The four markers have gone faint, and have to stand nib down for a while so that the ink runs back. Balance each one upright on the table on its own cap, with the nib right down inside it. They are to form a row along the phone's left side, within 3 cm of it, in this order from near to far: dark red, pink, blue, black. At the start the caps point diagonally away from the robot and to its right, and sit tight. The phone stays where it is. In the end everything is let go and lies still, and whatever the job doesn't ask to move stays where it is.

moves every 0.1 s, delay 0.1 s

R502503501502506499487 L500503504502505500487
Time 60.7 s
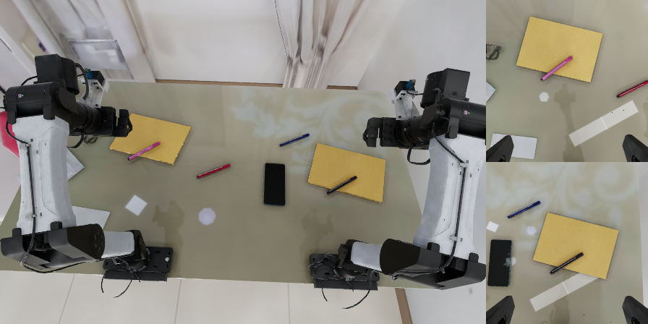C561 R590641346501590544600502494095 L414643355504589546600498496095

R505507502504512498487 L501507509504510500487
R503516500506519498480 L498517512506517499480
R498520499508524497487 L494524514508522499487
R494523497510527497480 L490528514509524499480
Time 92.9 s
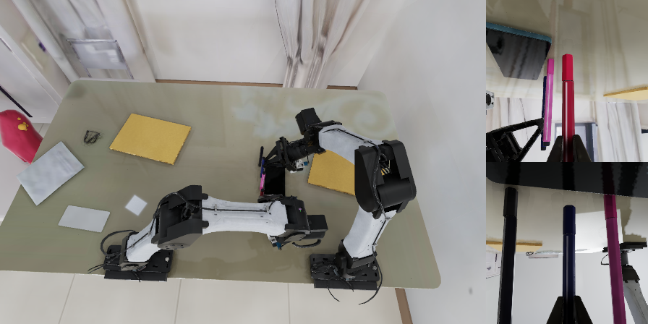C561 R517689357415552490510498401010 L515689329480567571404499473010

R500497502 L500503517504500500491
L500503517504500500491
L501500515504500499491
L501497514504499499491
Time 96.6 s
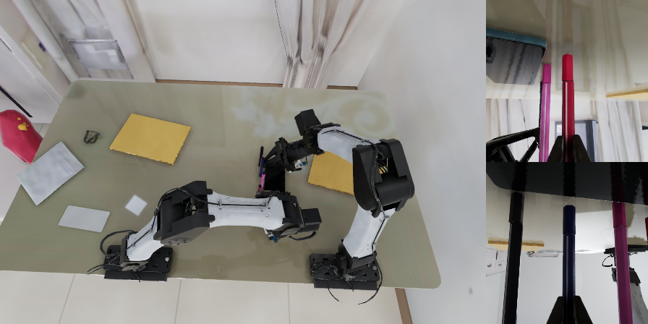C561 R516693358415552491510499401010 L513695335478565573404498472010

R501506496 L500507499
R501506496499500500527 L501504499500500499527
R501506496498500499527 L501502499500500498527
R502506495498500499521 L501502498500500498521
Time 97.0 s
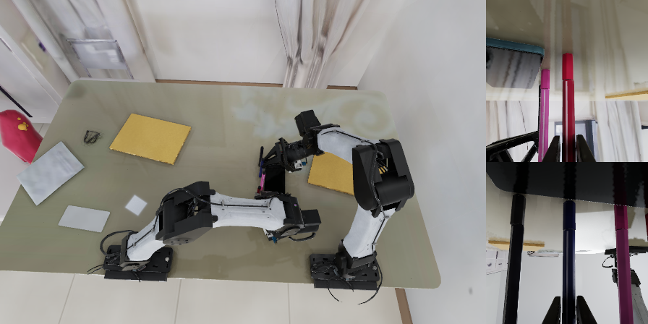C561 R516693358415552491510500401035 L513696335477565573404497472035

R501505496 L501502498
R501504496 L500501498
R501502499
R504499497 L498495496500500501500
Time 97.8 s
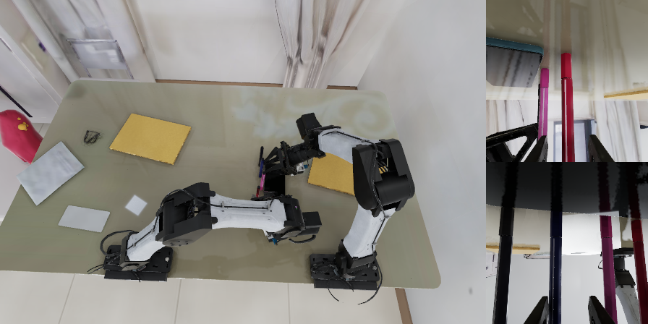C561 R519695355416553489512497401036 L513695333477564573404498472036

R530472502 L494454482
R526467502 L484453485499499501500
R522465500499498502500 L476452488499499500500
R516464500 L468453491
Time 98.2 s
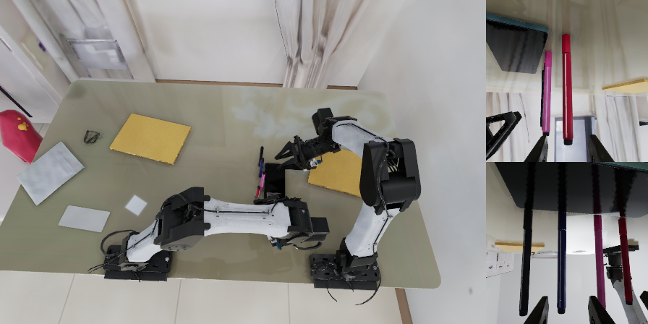C561 R530688358416553490511499401036 L513683328477564573404498472036

R511466500499500502500 L464456493500500499500
R506474499 L462465495
R503481498 L466473497
R502483500500500502500 L472479498
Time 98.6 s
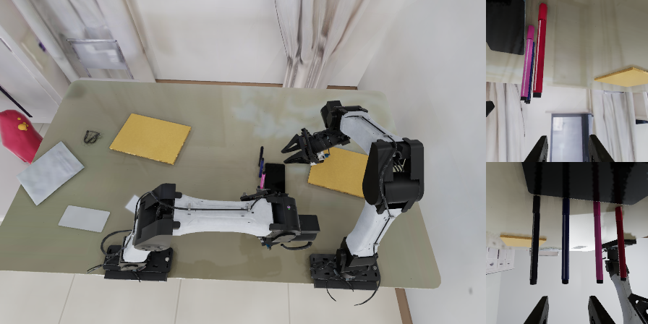C561 R533682359416553490511498401036 L505673326479565573404500472036

R501485501 L479484499
R501487501 L482486499
R500488501 L484486500
R500488501 L484486500
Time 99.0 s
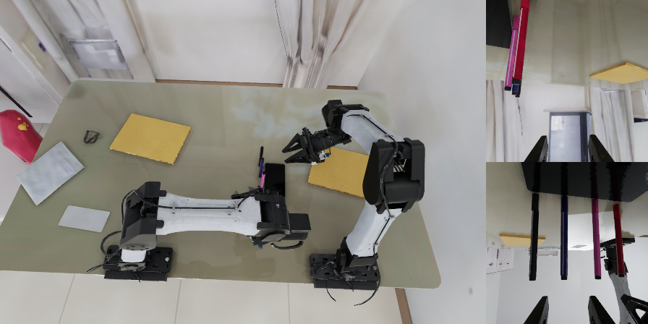C561 R533681359416553489512498401036 L499670326478565573404499472036

R500488502 L484486500
R500488502 L484486500
R499489501 L486487500
R499492500 L487488500
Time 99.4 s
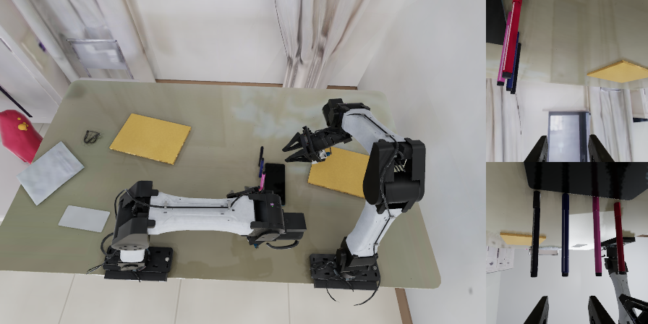C561 R533680360416553490511499401036 L497669326479565573404500472036

R499495499 L487488500
R499496500 L488490501
R500496500 L490490501
R500497500 L492491501
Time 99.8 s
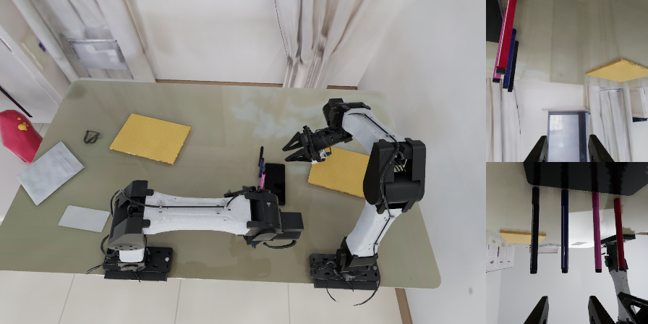C561 R533679359415552489511498401036 L496668326479565573404500472036

R500497500 L492492501
R500498501 L492492501
L492492501
L493492501
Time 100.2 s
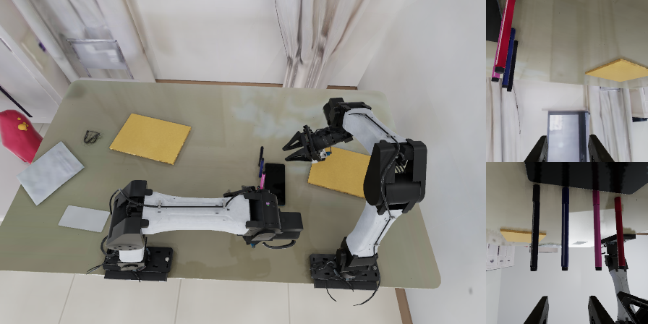C561 R533678359415552490511499401036 L495667326479565573404500472036

L495495500
L498498500
hold
hold
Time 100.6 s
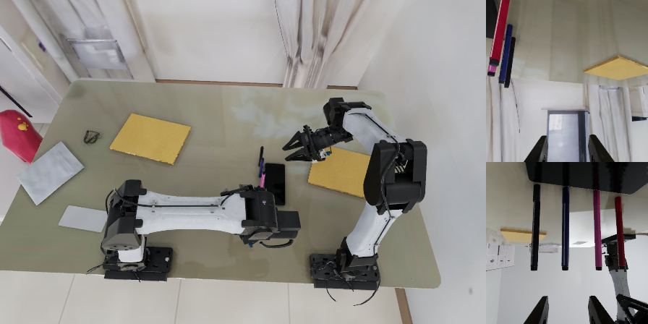C561 R533678359415552490511499401036 L494666326478565573404500472036

hold
hold
hold
hold
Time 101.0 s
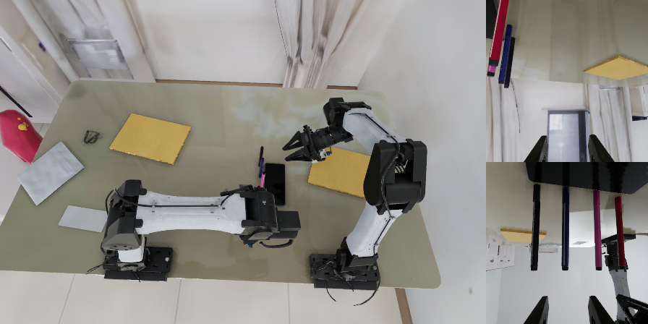C561 R533678359415552490511499401036 L494666326478565573404499472036

hold
hold
hold
hold
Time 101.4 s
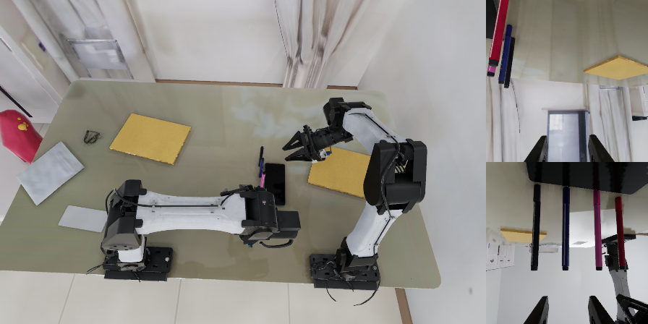C561 R533678359415552490511499401036 L494666326478565573404499472036

hold
hold
hold
hold
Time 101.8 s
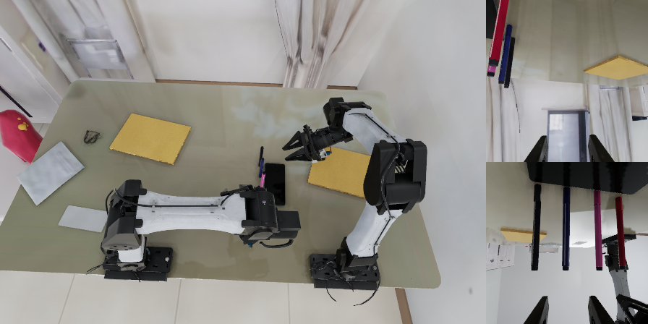C561 R533678360415552490511499401036 L494666326478565573404499472036

done
